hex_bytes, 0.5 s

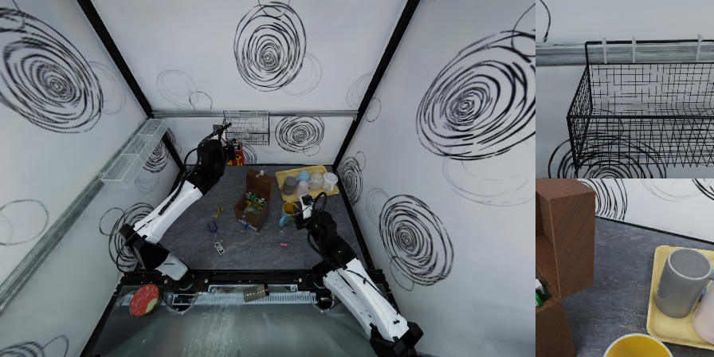R 136 630 364, -36 31 88, 92 0 38, 30. L -178 438 574, 0 8 100, 100 3 0, 9. Camera 892, 1 77 64, 100 -1 0

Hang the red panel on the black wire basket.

800800800800800800AE17FC8068048038087F7F4C
